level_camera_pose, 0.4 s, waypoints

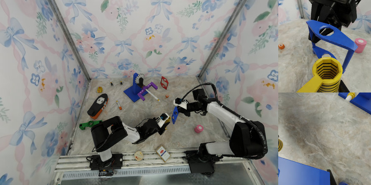R 270 724 416, -68 70 22, 22 -8 97, 7. L 190 734 332, 81 26 52, 55 -3 -83, 29. Camera 859, 1 78 62, 100 -1 0
R568681354432570522522492597007 L548683333581526552555497417029

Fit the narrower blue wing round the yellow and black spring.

R565681353431570521522492597000 L548683333581526552555497417000
